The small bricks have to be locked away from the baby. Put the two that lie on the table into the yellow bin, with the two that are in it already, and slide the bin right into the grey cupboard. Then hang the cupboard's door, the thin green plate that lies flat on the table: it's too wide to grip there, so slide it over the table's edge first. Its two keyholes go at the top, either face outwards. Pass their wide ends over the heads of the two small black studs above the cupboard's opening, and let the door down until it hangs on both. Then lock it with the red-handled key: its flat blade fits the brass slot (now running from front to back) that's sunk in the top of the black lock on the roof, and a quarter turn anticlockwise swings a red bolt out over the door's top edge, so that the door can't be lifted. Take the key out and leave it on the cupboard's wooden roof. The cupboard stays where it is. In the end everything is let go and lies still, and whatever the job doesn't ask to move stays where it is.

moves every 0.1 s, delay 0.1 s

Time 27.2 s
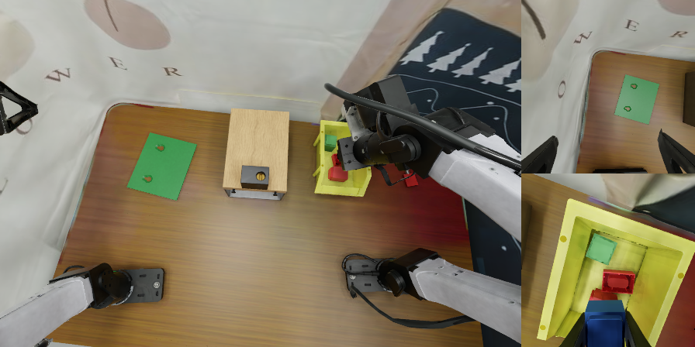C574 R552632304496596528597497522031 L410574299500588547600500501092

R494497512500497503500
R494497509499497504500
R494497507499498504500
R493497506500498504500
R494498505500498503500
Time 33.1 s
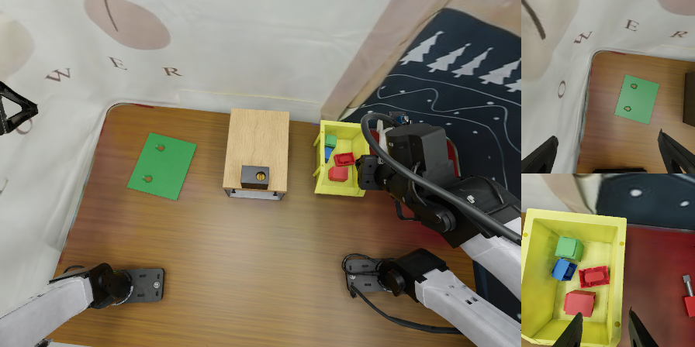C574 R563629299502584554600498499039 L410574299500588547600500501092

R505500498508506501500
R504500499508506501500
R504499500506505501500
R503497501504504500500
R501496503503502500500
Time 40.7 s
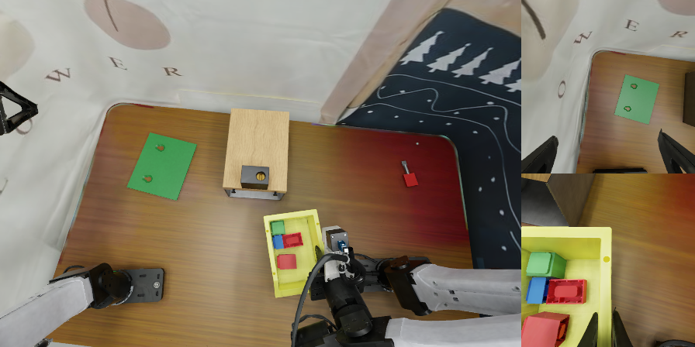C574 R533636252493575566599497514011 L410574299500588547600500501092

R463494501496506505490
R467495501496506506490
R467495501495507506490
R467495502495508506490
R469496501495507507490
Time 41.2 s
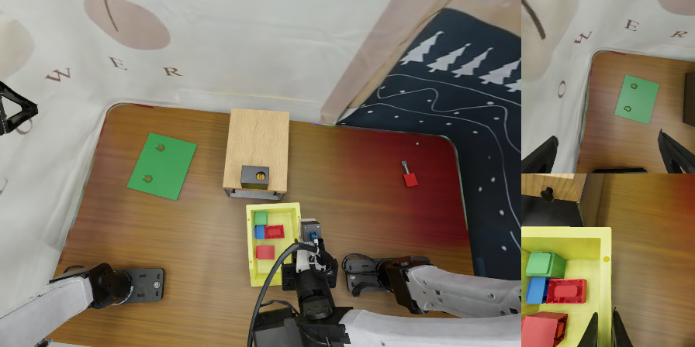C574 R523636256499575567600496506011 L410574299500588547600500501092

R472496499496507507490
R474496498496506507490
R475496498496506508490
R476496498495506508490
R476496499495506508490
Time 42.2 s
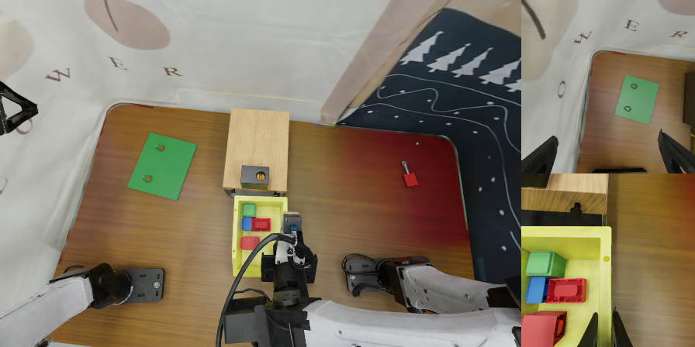C574 R515636259504574567600497498011 L410574299500588547600500501092

R484495496496504507491
R484495496496504507491
R486496496496503507490
R488495496497503507491
R490495497498502506490
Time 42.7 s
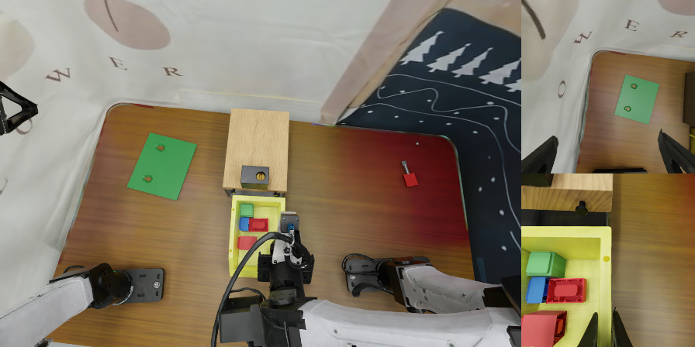C574 R514636258504576565600498496011 L410574299500588547600500501092

R492496498499502505491
R494496500501501504491
R496496501501501503491
R497496502
R497496503
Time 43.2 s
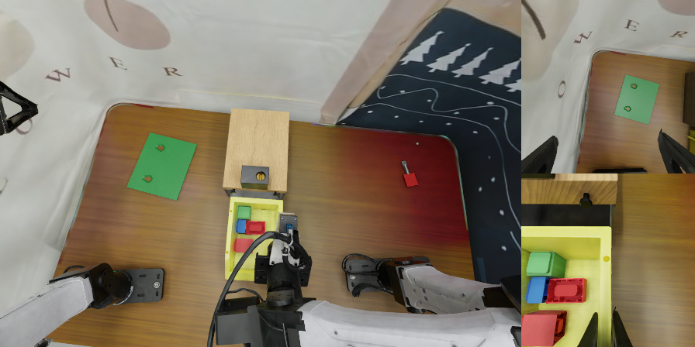C574 R512636257503578562600501495011 L410574299500588547600500501092

R498496503
R499496503
R499497503
R499497503
R500497502
R500497502
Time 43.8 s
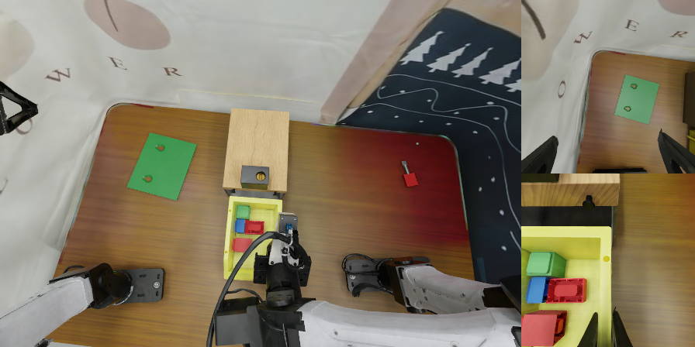C574 R512636257502578563600502495011 L410574299500588547600500501092

R500498501
hold
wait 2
R501499504502500501491
R502499508504500502491
R503499511504500501491
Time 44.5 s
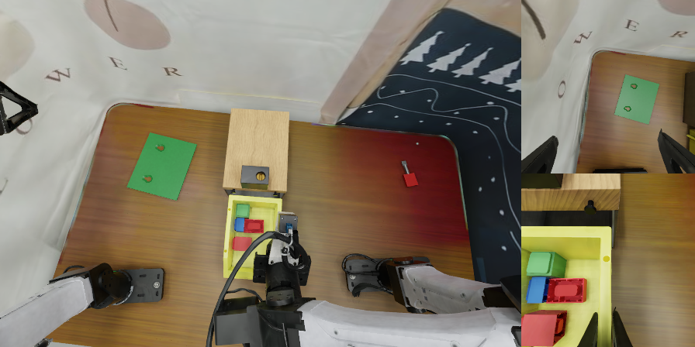C574 R511636258502577564600502495011 L410574299500588547600500501092

R506500513503500499491
R509503514502499497491
R510504515501498496491
R512504517502499496491
R513504520502500495491
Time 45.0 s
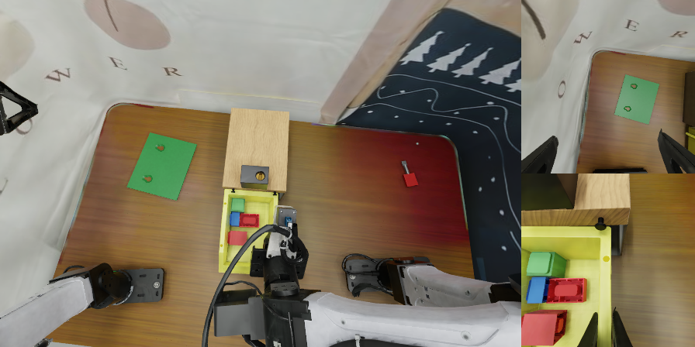C574 R509634261498576565600507495011 L410574299500588547600500501092

R514504522503501495491
R514503523504502496491
R511502518504500496490
R510502515503499496491
R510502514502498497491
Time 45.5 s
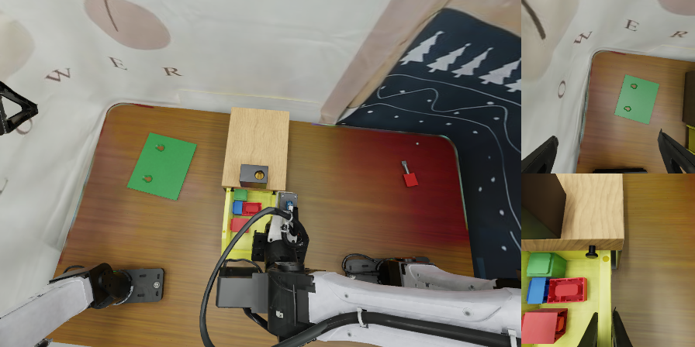C574 R510635268500576565600506493011 L410574299500588547600500501092

R510502513502498497491
R510502510502498496491
R509502507502499497491
R508502504502499497491
R508505502502499497491
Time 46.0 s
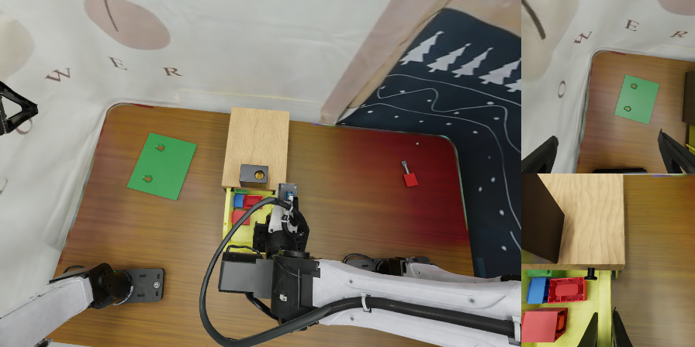C574 R511635272500576565600505494011 L410574299500588547600500501092

R507508501503499498491
R506511501503499497491
R507510500503499497491
R508509500502499496491
R508509500502499496491
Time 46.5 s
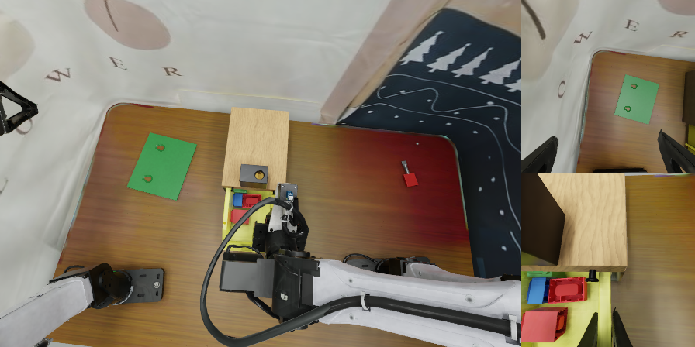C574 R510635272499575566600507494011 L410574299500588547600500501092

R508509500502499496491
R508509499502499495491
R508508499502499495491
R508508499501500496491
R506507498500500497491
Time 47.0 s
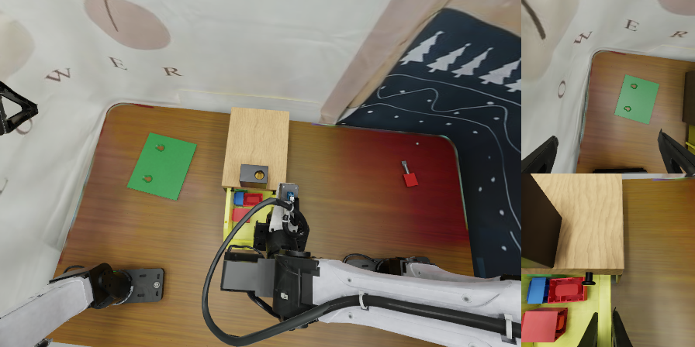C574 R511636273500574568600506494011 L410574299500588547600500501092

R503506497
R501504497
R501503498
R501502498
R501502499
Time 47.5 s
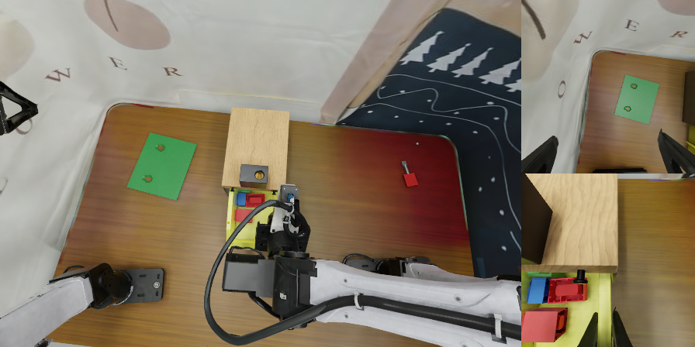C574 R512637273501573568600504494011 L410574299500588547600500501092

R501501499
R501501499
R501501499
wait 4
R500501499499500500531 L503514505500494500488
R500501500500500500531 L506528509499489500488
R500500500500499500521 L507535507497485499494
L505537506497481499500
L504537507499479500500
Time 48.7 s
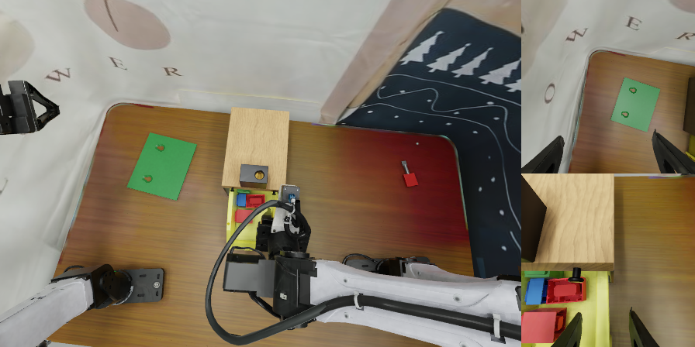C574 R513638272501574568600504494040 L413583303498589546600499507080

L503535505499480500500
R497488497 L502536505498479500500
R495478493 L502536506498478500500
R490470492 L503535506498479500500
R482466481501497503500 L502539507498478501500
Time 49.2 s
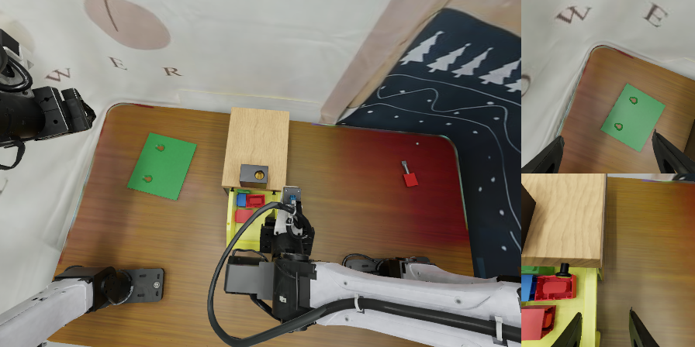C574 R515636271505574567600497495040 L417598307489589544596498527080

R484467471501495499500 L502540508498478501500
R484471466501493498500 L502540508497479501500
R482482469503493498500 L502541508497478501500
R482492472505493496500 L503541509498478501500
R483496476507494496500 L502538507499479502500
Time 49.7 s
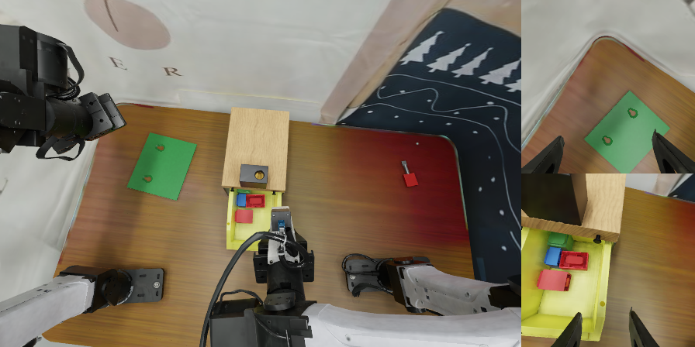C574 R512627259505572569599487506040 L420613311481591538588498548080

R481500481509493496500 L502539506499479502500
R479503485511493497500 L503540507499479502500
R479505489511493497500 L502538507498480502500
R478508491513492497460 L503540506498480502500
R477509492514491497460 L503540508499479502500
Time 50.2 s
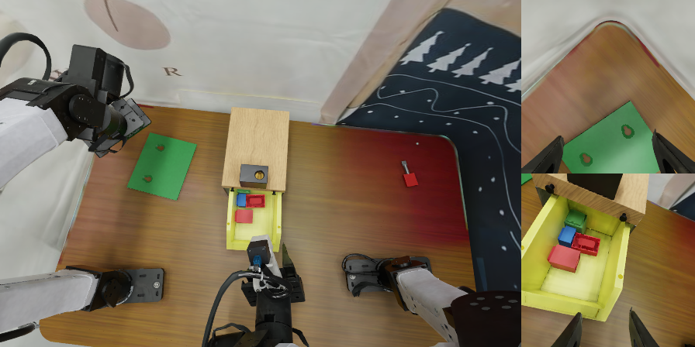C574 R508631251506564577595473515028 L423629316474592530575500566080

R478509493514491497485 L504537508500480502500
R476511493514490497500 L501522504501486502500
R475511494514490497500 L499506504503491502500
R476511494514490497500 L497497504503495503500
R481505496510493500500 L498497503502497503500
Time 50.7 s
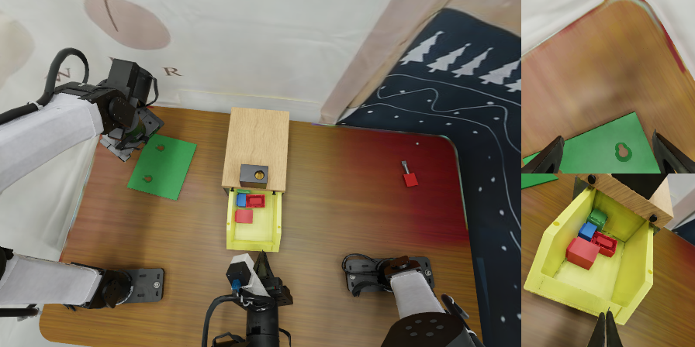C574 R503637249502552586590461521000 L425641317470593522563502578080

R482503496508494501500 L498498503502498503500
R482502495507494502500 L498498503502498503500
R483504495507494501500 L498498503501499502500
R485504495507495500500 L499499503
R485504495506495501500 L500499503
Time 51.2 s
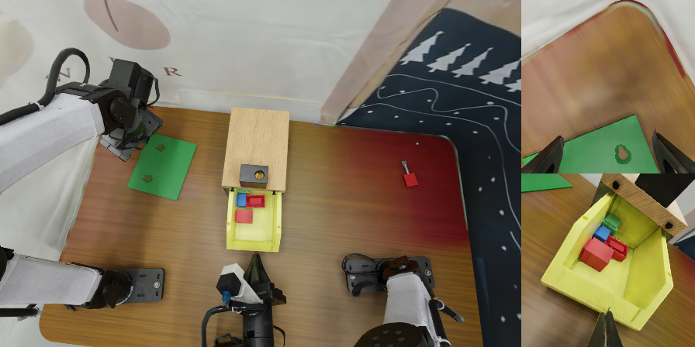C574 R500641248498543590586454524000 L425640317468592523561502579080

R485504495506496501500
R486504495505496501500
R487503495504496502500
R489501496503497502500
R490499496502498503500
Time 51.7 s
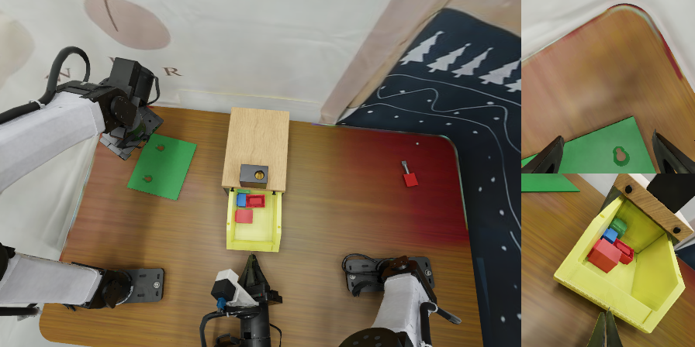C574 R497644247495537593583449525000 L425640318467591523561502579080

R491499497501498503500
R492499497501499503500
R492499497501499503500
R493500497
R496500498
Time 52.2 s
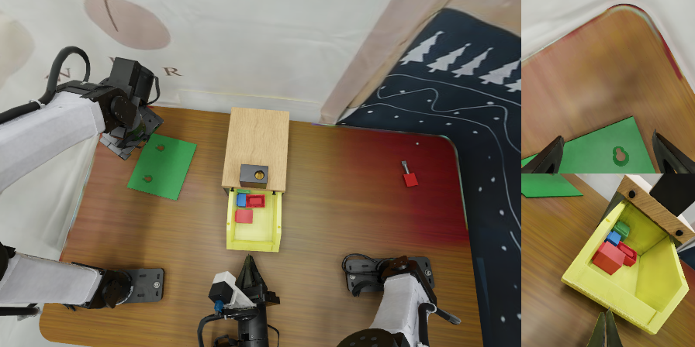C574 R495644246493536593583451525000 L425640318467591523561501579080

hold
hold
hold
hold
R504500507
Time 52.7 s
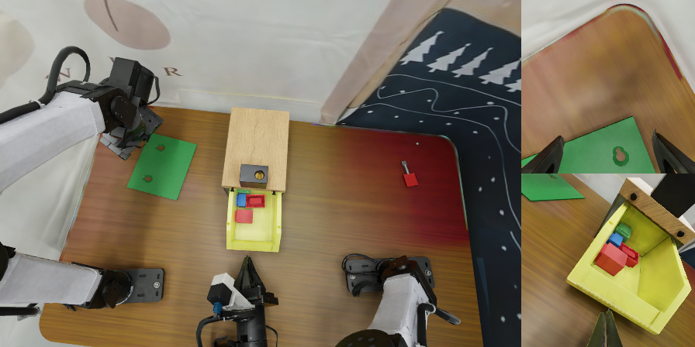C574 R495644246492535593584452525000 L425640318467591523561501579080

R507500514
R509500523
R510495531501500497500
R508490535
R507488536501499496500
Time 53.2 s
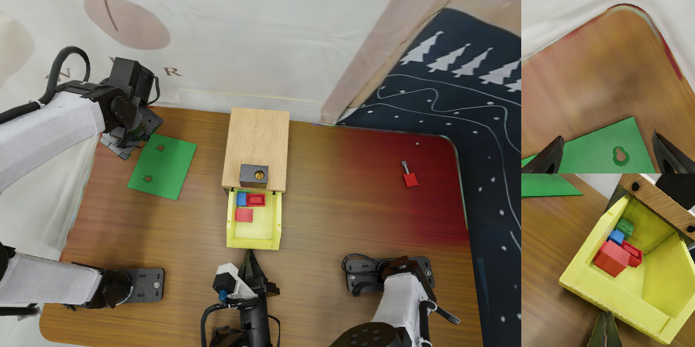C574 R496647251491536593585454525000 L425640318467591523561502579080

R508489536501499495500
R509489537502499493500
R510490536502498492500
R511491536502498492500
R512491536502498490500
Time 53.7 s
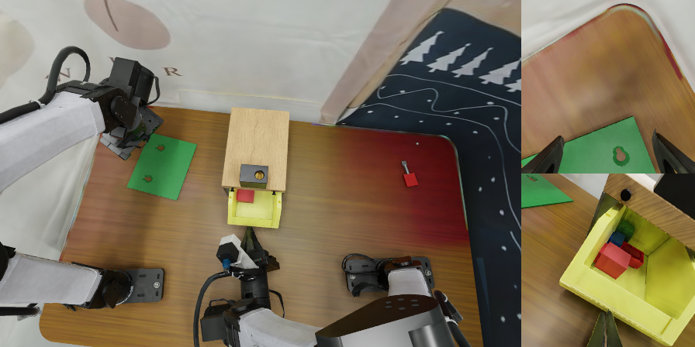C574 R496646264490537593587459526000 L425640318467591523561502579080

R513491536503498489500
R513493525502498489500
R513493523502498489500
R509494521501499492500
R510494521501500493500
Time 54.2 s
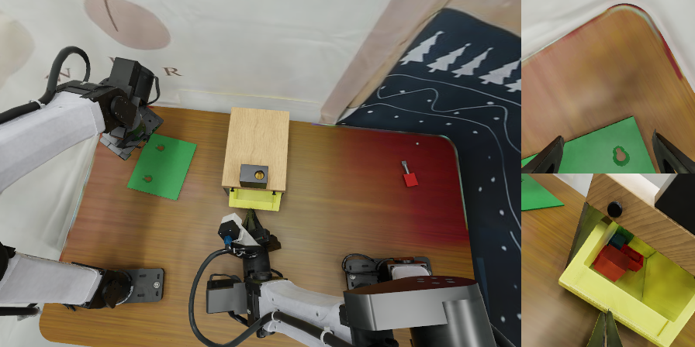C574 R496645274490536593586456527000 L425640318467591523561502579080

R510495519501500493500
R509496517500500495500
R509496516500500495500
R508496511499500496500
R508496510499499497500
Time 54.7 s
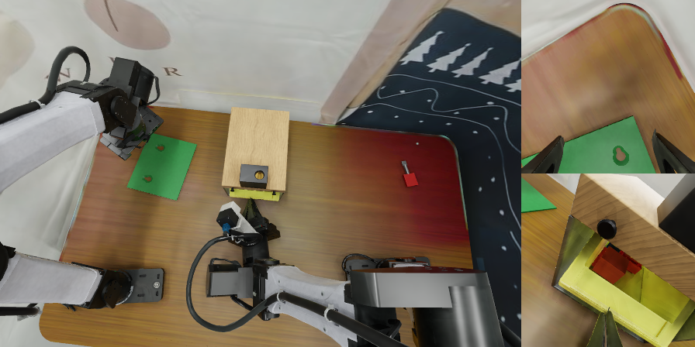C574 R496645279491535593584452526000 L425640318467592523561501579080

R507496511
R507496513
R507497512498500497500
R508497508498500497500
R507497505
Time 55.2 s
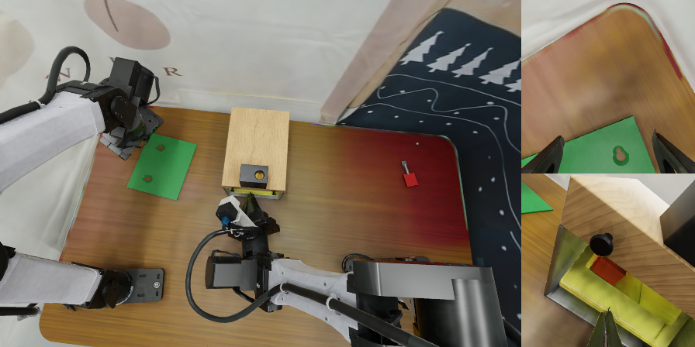C574 R496645282491534593584451526000 L425640318467592523561501579080

R506497504
R506497504
R506497504
R506497503
R504498502
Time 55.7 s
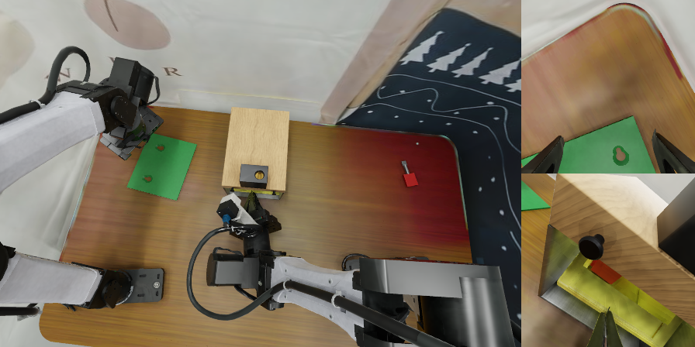C574 R497644283492536593583451526000 L425640318467592523561501579080

R502499501
hold
hold
hold
L499508501
L498515501
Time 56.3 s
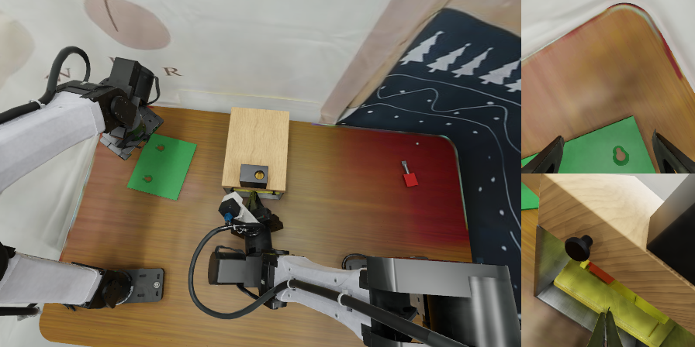C574 R498644283492536593583451527000 L425640318467592523561501579080

L498518501
L497520496
L496520493
L496518492
L496517492
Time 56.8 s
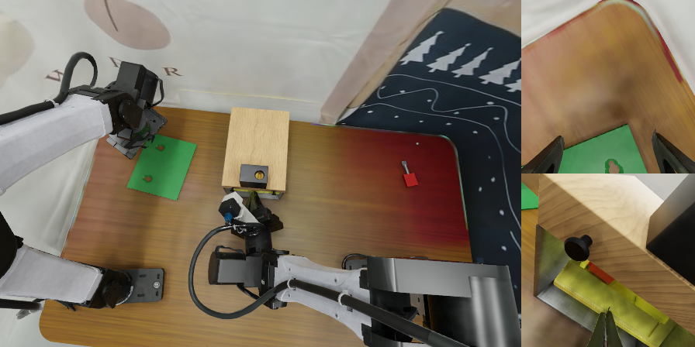C574 R498644284492536593583451527000 L425644321468591525561499579080

L496513493
L496513492
L496514492
L495515492
L495513492
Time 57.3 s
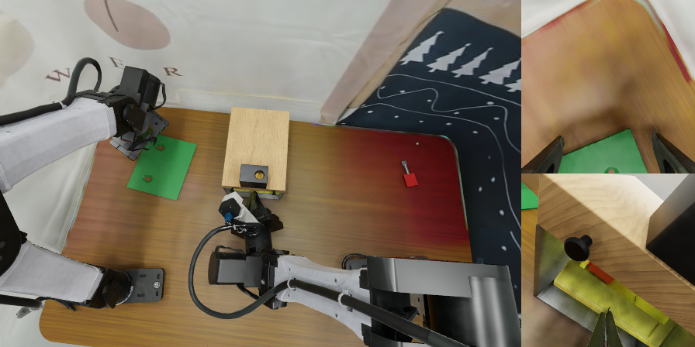C574 R498644284492536593583451527000 L425647321468591525561499579080

L496509492
L496507493
L496507493
L495507493
L495507493
L497505494
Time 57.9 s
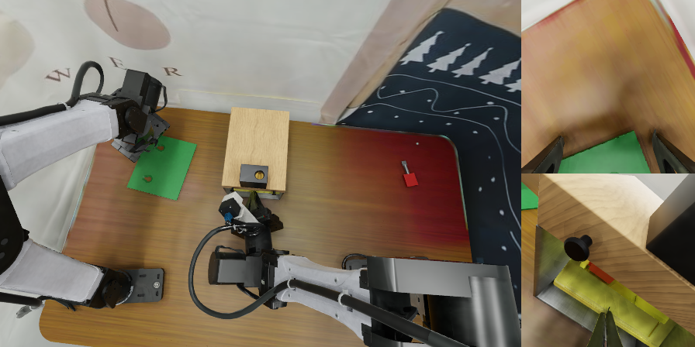C574 R498644284492536593583451527000 L425649320468591525561500579080

L498503496
L498503496
L498503496
L498503496
L498503496
L498503496
L498503496
L499503496
L498503496
L498503496
R500499487 L500503494
R500498473498500500500 L503502493
R502490468492500506540 L505502490
R498480470486501516540 L506503486498499500500
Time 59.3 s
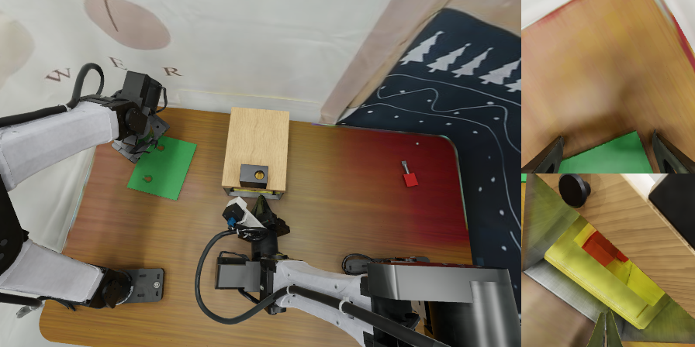C574 R503645280496539592576442528008 L425650320468591525561500579080

R504476475479503519540 L507503479498496499500
R508477476475502517531 L508503474497494498500
R510484477472501513522 L509503471497493497500
R512490478471500510507 L509503470497492496500
R513496480470499507500 L509503469496492496500
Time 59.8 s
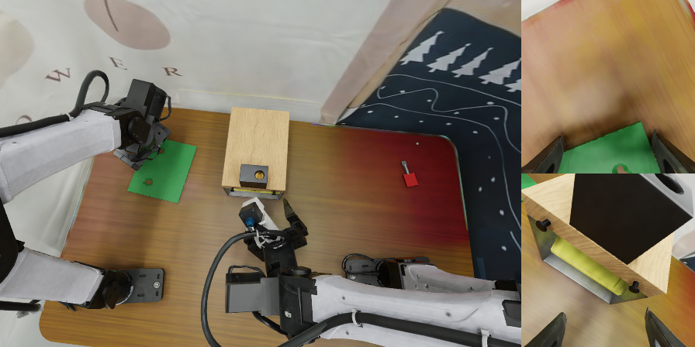C574 R508633272489559580585464538070 L427650314466591524558500582080

R514499484470500505500 L510503469496491495500
R513501486470499504500 L511503469496492495500
R511502486470497503500 L512503470497492495500
R508500486470496503500 L513503470497492495500
R506498486470495504500 L514503470496492494500
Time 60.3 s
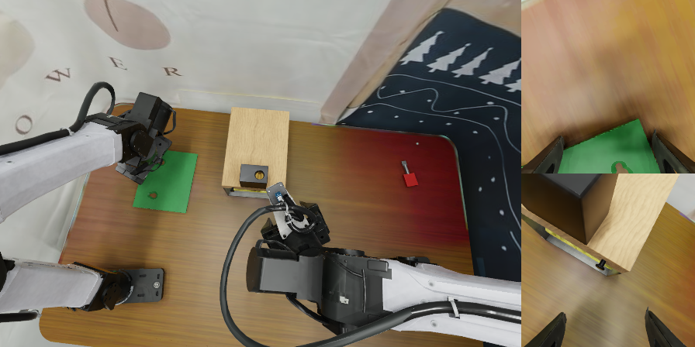C574 R515629270486579559589484542070 L429650306466592520551500586080

R498497486478495503500 L515503470496493494500
R490495487486494504500 L516503471496493494500
R488496489492495503500 L516503471497493493500
R490495493495496502500 L517503471497493493500
R491494496496498502500 L517503470496493493500
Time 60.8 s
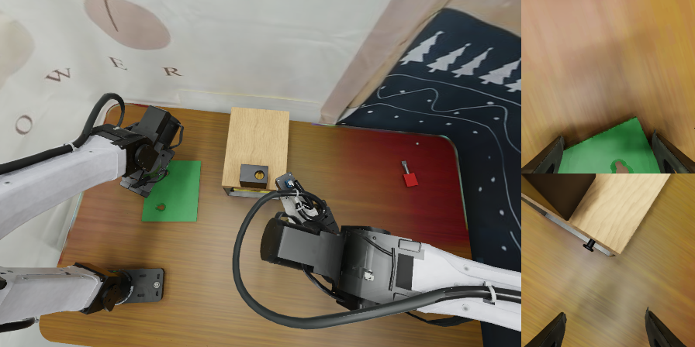C574 R519630267484591539589496546070 L432650297467593516544500590080

R491494497497498502500 L518503471496492493500
R493496498 L519503472496492493500
R497499498 L519503471496492493500
L520503471496493492500
L520503471496493492500
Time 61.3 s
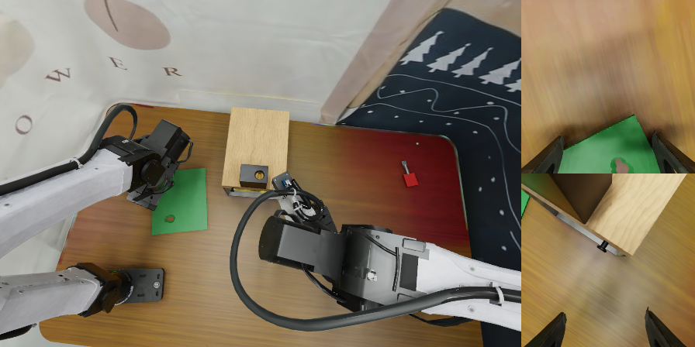C574 R517628265481592535588500548070 L437650289469594513538500592080

L520503472496492492500
L521503472496492492500
L517502478497493493500
L516503479497493493500
L516503479496493493500
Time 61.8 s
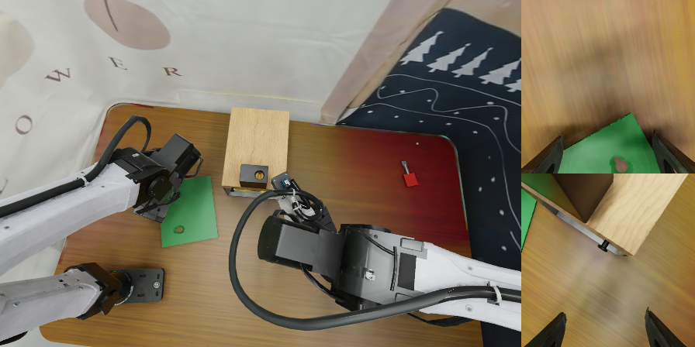C574 R517629265481592535588499548070 L442650282472595511535499594080

L516503479496493493500
L514503482496494493500
L513503483496494493500
L514503483496495493500
L515503482496495493500
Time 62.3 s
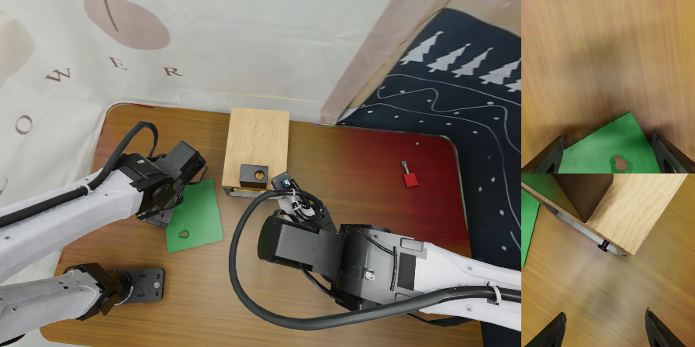C574 R517629265481592535588499548070 L444650279473596510532499595080

L515503482496495494500
L514503482496495494500
L512503485496495494500
L511503486496495494500
L510503488496496494500
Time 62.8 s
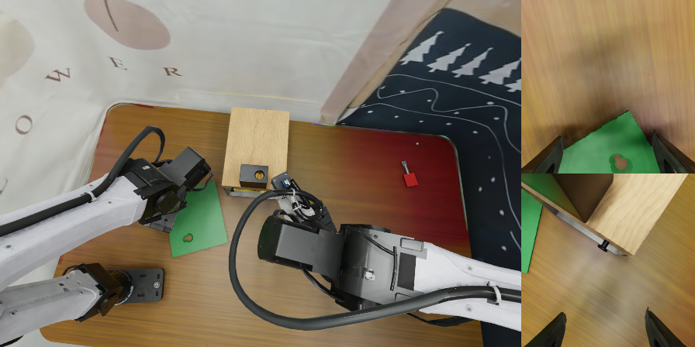C574 R517629265481592535588499548070 L446650276474596510531499595080

L509503488496496494500
L509503489496496495500
L509503488496496495500
L509503489496496494500
L509503489496496494500
L509503489496496494500
